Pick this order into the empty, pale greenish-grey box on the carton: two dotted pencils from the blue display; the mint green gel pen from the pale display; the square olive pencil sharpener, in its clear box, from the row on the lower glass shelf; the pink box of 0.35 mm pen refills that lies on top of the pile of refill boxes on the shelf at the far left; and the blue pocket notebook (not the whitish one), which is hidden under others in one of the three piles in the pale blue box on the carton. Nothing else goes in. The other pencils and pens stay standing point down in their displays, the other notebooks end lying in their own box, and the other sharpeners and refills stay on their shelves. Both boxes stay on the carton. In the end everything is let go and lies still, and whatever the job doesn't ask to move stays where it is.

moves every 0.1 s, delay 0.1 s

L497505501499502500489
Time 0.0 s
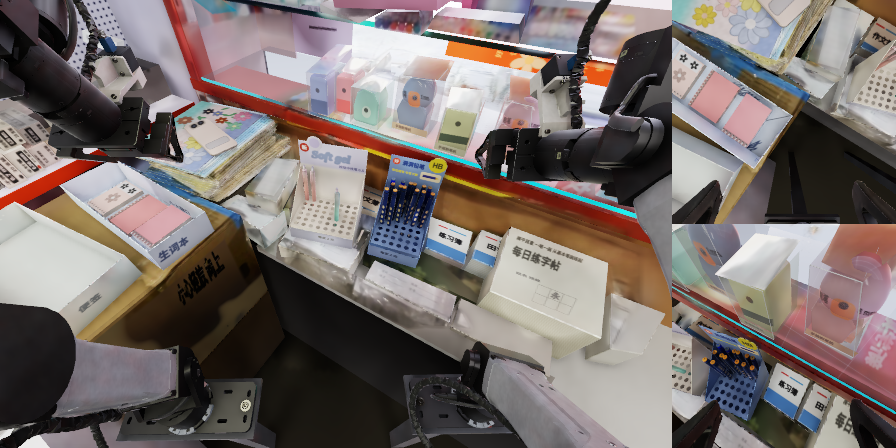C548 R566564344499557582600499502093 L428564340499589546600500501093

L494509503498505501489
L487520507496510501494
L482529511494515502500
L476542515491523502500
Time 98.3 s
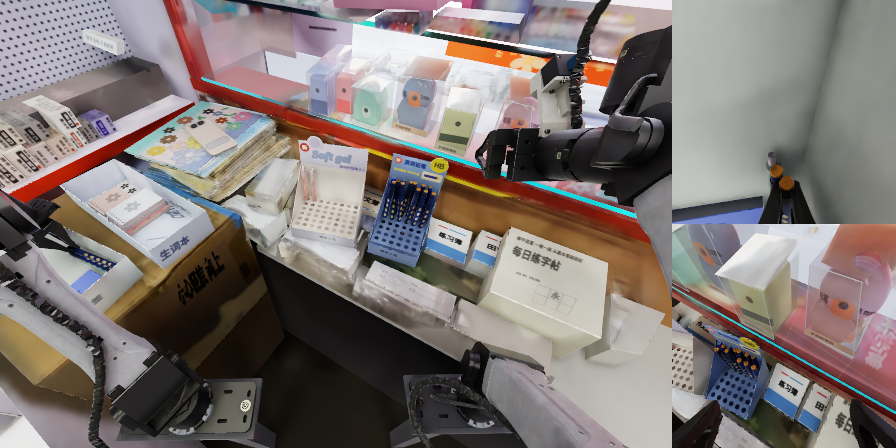C548 R566564344499557582600499502093 L369616334523597510534482592012

L499500499500500501508
L499500498
L499500498
L499500498
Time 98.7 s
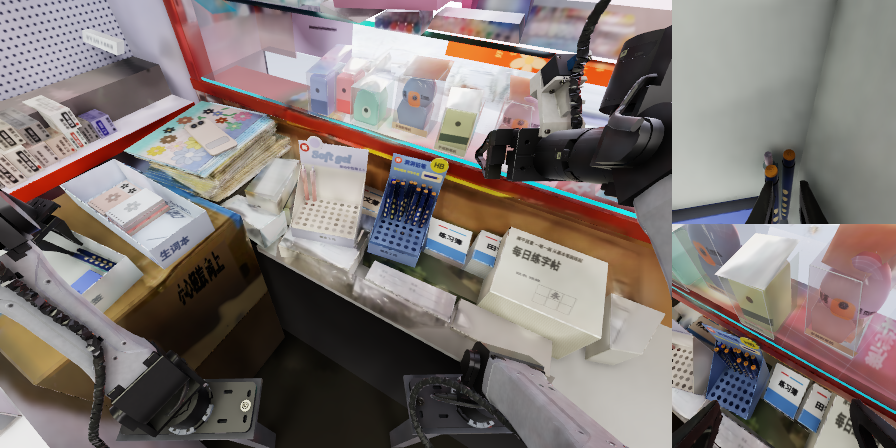C548 R566564344499557582600499502093 L369616335523597511534482592020

L499493498499501502500
L498487497499501504500
L498471494500502508500
L497455493501503511500
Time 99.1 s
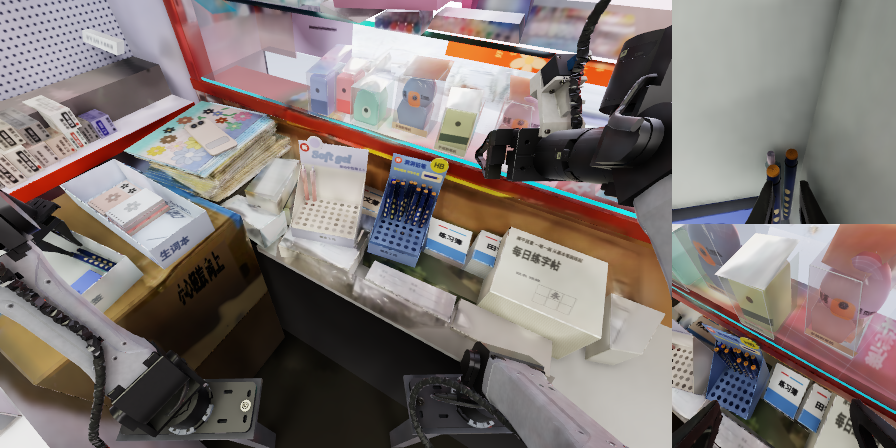C548 R566564344499557582600499502093 L369615334522597509534484592020

L495437493503504516500
L493426494504505519500
L487427496505505522500
L482433498505506523500
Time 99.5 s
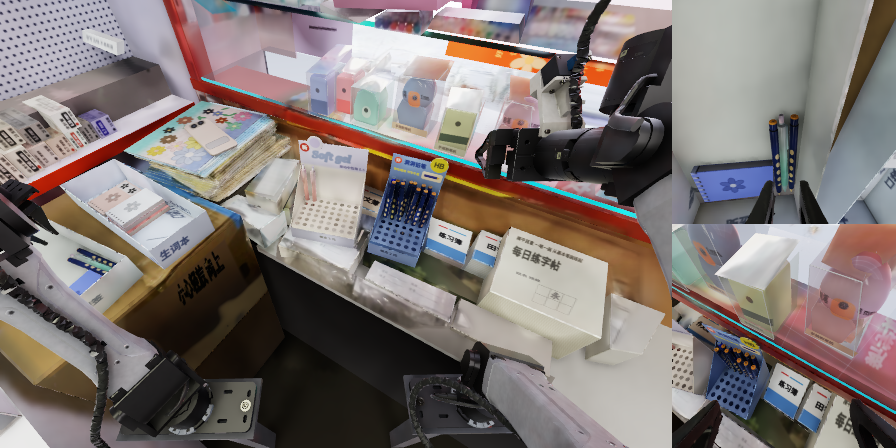C548 R566564344499557582600499502093 L367597331507599511538487592020

L470444503507505526500
L460450509509505529500
L447455515512504533500
L434455521515503538500
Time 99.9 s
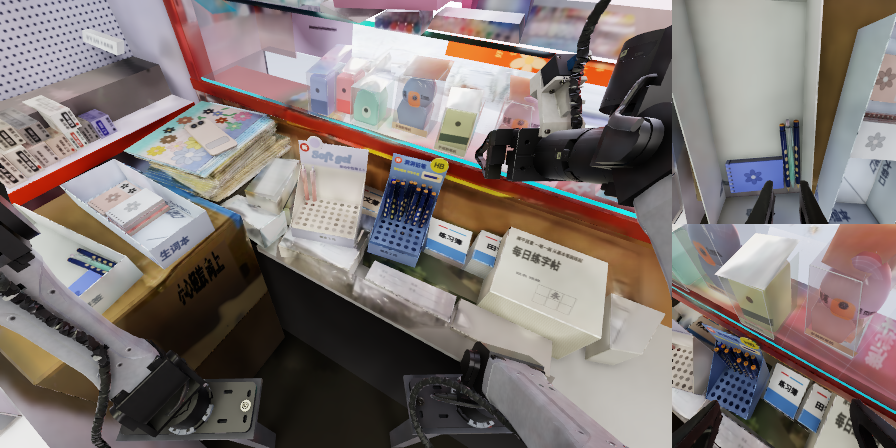C548 R566564344499557582600499502093 L359585332486598516543492590020

L421454527519503544500
L414454531521503549500
L412460534522503550500
L411461538523503551500
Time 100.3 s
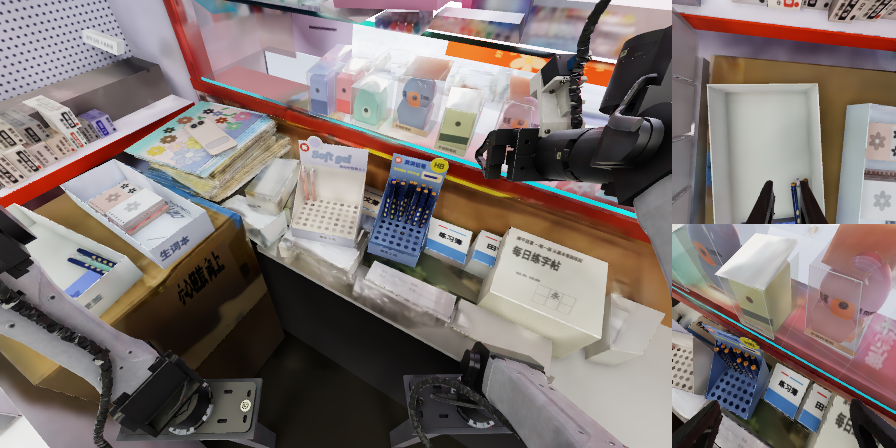C548 R566564344499557582600499502093 L339583337456585529546494588020

L419461538522503548500
L427458535520503546500
L442457530517502539500
L453463525514502532500
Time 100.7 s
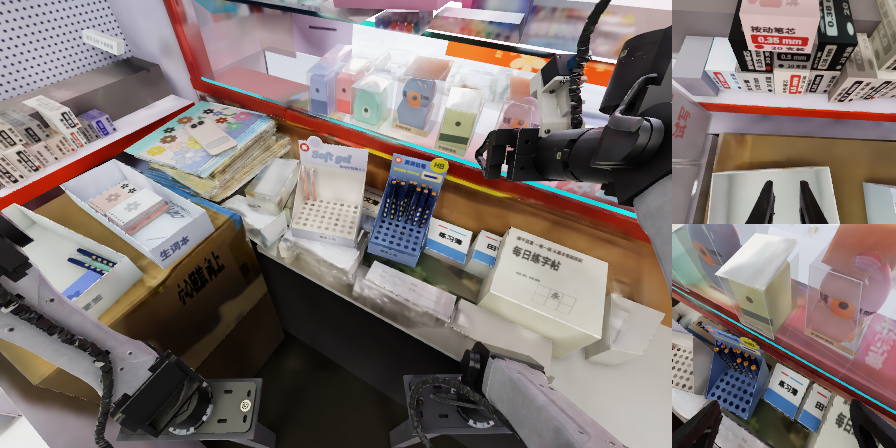C548 R566564344499557582600499502093 L321582344432561540549497587020

L467469518510501523500
L478472512507501517500
L485473508505501513500
L488477507504501511500
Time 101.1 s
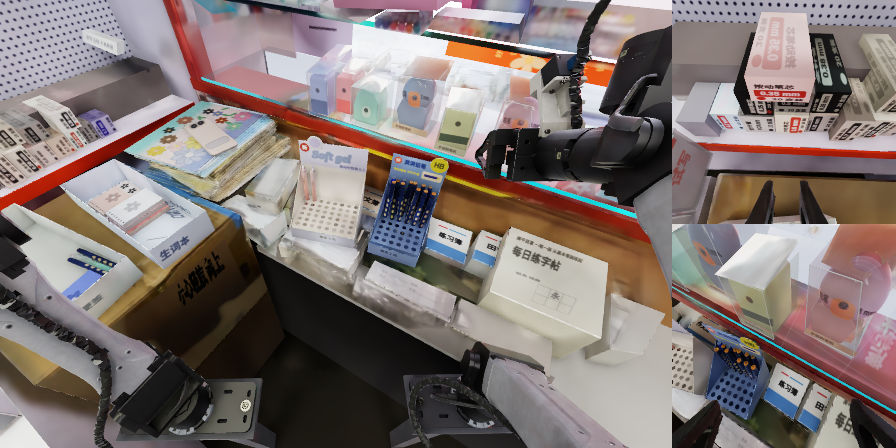C548 R566564344499557582600499502093 L316580347426551544550498587020

L489480506504501510500
L490481506503501509500
L492484505503501507500
L494488504502501505500
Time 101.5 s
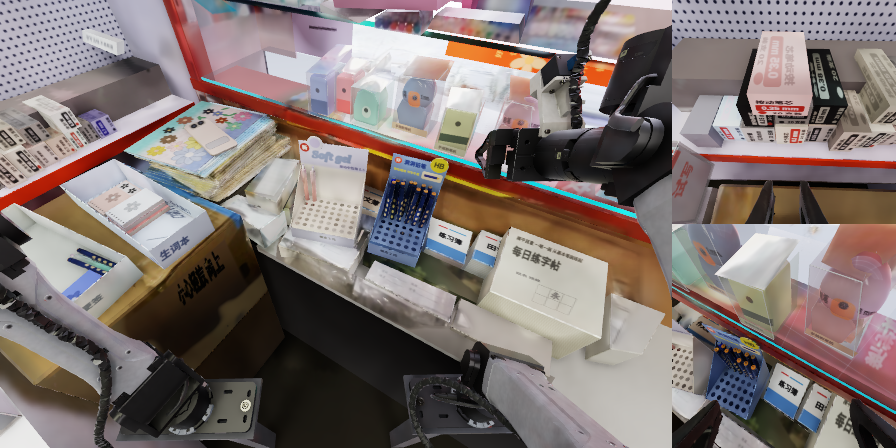C548 R566564344499557582600499502093 L314577348423546545550499586020

L495491503502501504500
L497492502
L499494502
L500496501
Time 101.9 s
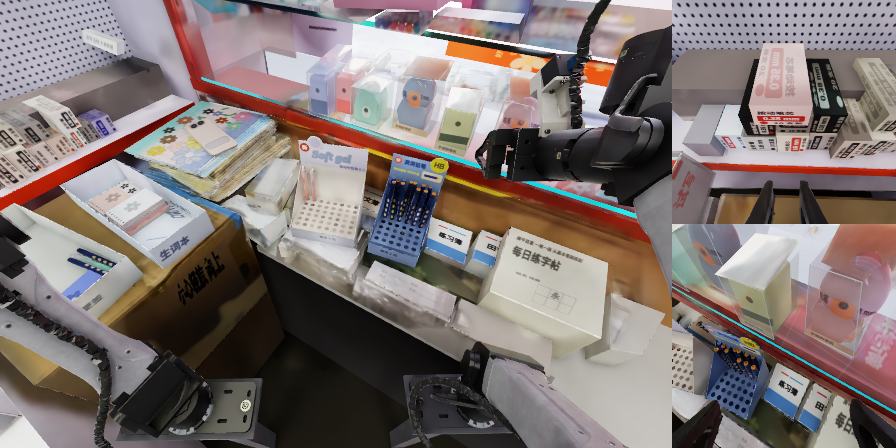C548 R566564344499557582600499502093 L313576348422543545550500586020

L501497501
L501497500
L501498500
hold
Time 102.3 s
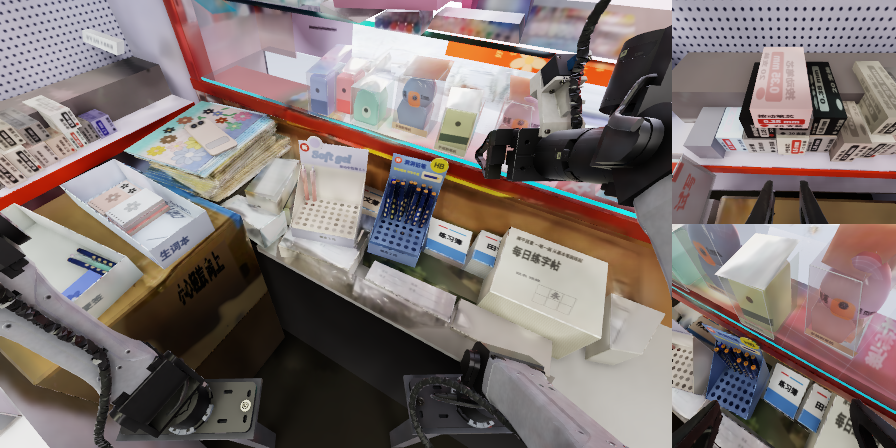C548 R566564344499557582600499502093 L313575349422542546550500586020

hold
hold
L496500502500500499540
L492501504500500499540
L487504506499500498540
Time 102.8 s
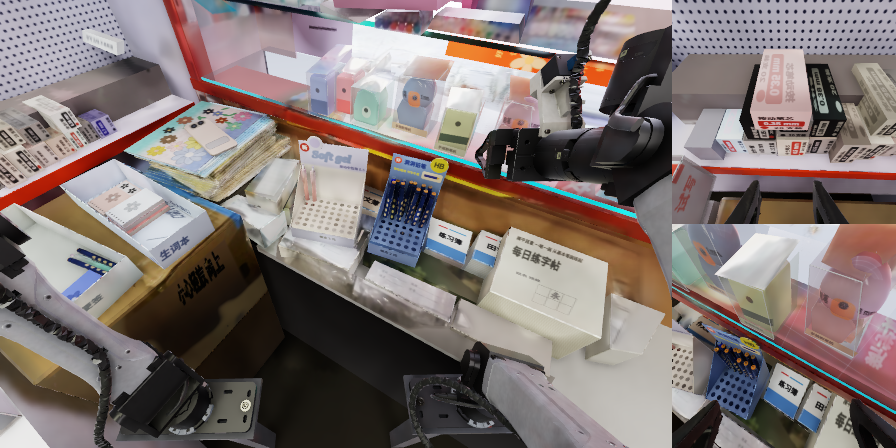C548 R566564344499557582600499502093 L312573349421541546550500586059

L486513507498501497527
L485518507497501495518
L486519507497501495505
L485516507497501496500
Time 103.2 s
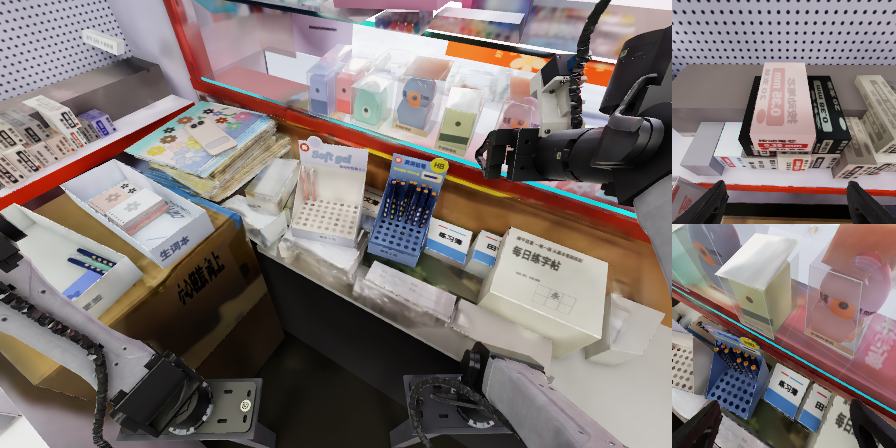C548 R566564344499557582600499502093 L306574352421541546551500586086

L485515508498501496500
L483515509498501496500
L482516511498501496500
L480518512497501496500
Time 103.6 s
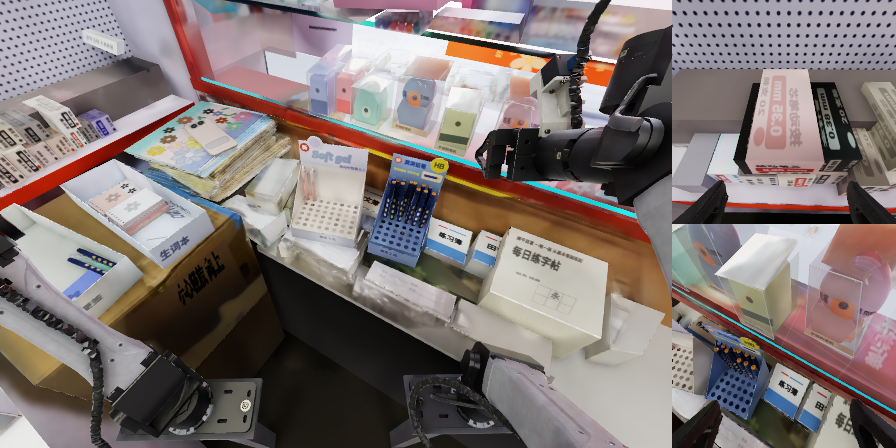C548 R566564344499557582600499502093 L299574355421540547551500586086

L479519514497501495500
L482520512497501495500
L486521509497500495500
L494521504496500494500
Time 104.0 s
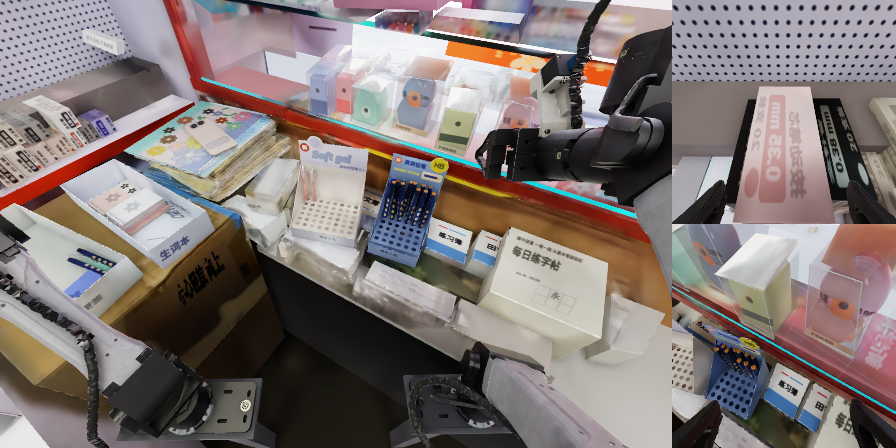C548 R566564344499557582600499502093 L293575359421540547551500586086

L499518501497500495500
L502516499497500495500
L502514499497500496500
L502514499498500496500
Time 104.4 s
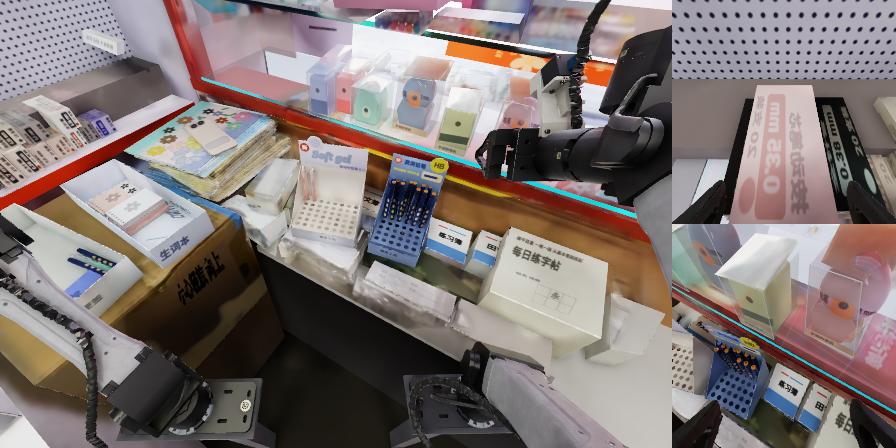C548 R566564344499557582600499502093 L291577360422542547551500586086

L501512500498500497500
L501511500498500497500
L501510500
L500507500
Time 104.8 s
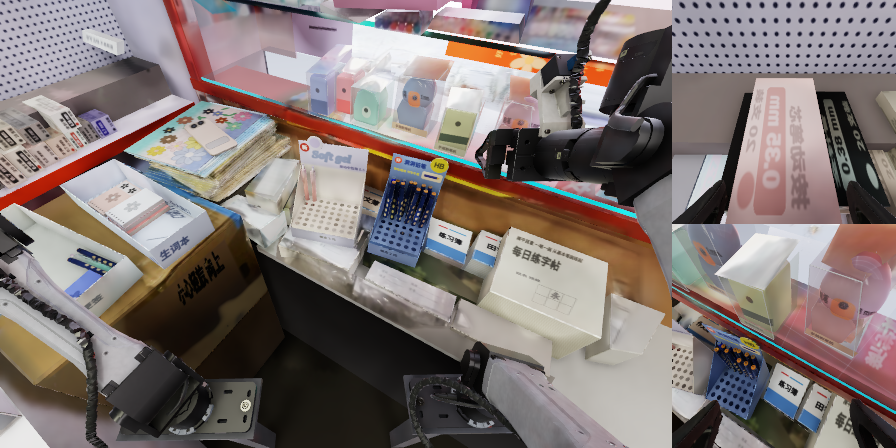C548 R566564344499557582600499502093 L292578360423544546551500586086

L500503500
hold
L500496500
L500496501
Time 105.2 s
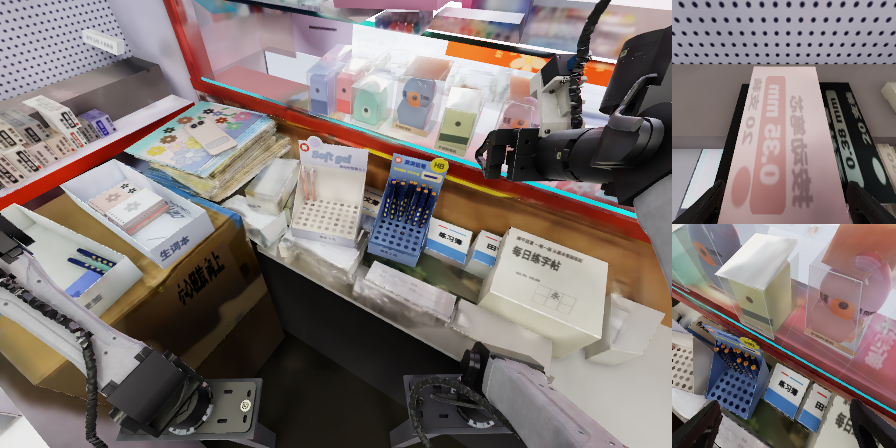C548 R566564344499557582600499502093 L292581360424546546551500586086

L500496501
L500496500
L500498500
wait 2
L500499500500500501494
L500499500500500501494
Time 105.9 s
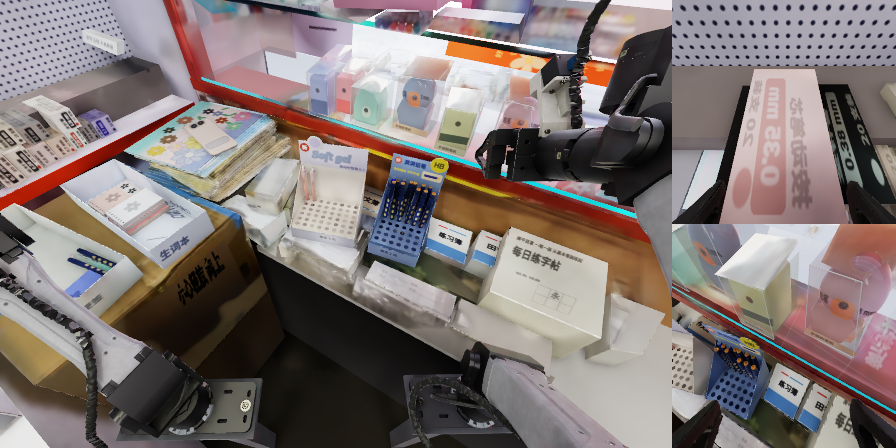C548 R566564344499557582600499502093 L292580360424546546551500586084

L500499500501500501488
L500499500501500500488
L500499500500500500488
L500497500500500500488
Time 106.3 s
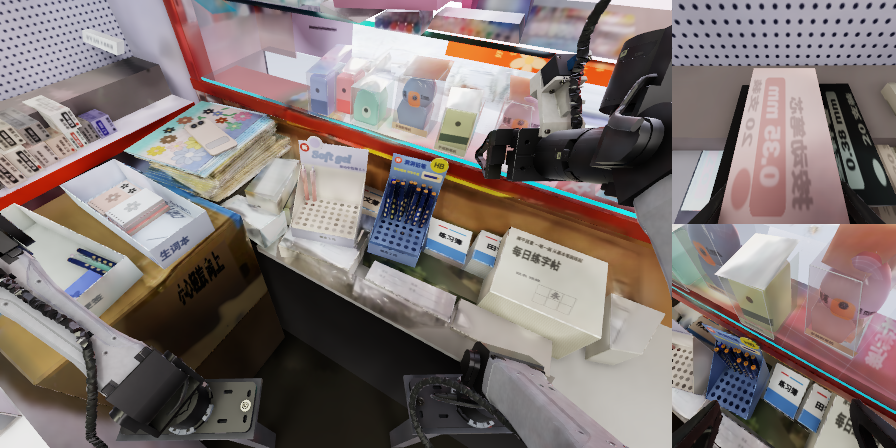C548 R566564344499557582600499502093 L292580360424545546552500586069

L500497500501500500488
L501497500501500500488
L501497500500500500488
L501497500500500500488
